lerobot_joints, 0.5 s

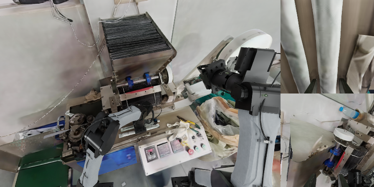R joints -12 77 117 -68 -23 59, 315 -258 486, 88 20 -43, -32 -41 -85, 34. L joints -40 124 88 -54 -3 38, 315 1 15, 4 3 -100, -98 -20 -5, 33. Camera -73 -6 832, 65 -2 -76, -6 -100 -3
{"right_j1.pos": -12.4, "right_j2.pos": 76.8, "right_j3.pos": 117.4, "right_j4.pos": -68.5, "right_j5.pos": -22.8, "right_j6.pos": 59.3, "right_grip.pos": 37, "left_j1.pos": -40.2, "left_j2.pos": 123.9, "left_j3.pos": 88.5, "left_j4.pos": -53.9, "left_j5.pos": -3.1, "left_j6.pos": 38.3, "left_grip.pos": 36}

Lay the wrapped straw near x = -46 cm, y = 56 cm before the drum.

{"right_j1.pos": -12.4, "right_j2.pos": 76.8, "right_j3.pos": 117.4, "right_j4.pos": -68.5, "right_j5.pos": -22.8, "right_j6.pos": 59.3, "right_grip.pos": 37, "left_j1.pos": -39.2, "left_j2.pos": 110.6, "left_j3.pos": 91.5, "left_j4.pos": -70.2, "left_j5.pos": -2.1, "left_j6.pos": 27.7, "left_grip.pos": 35}
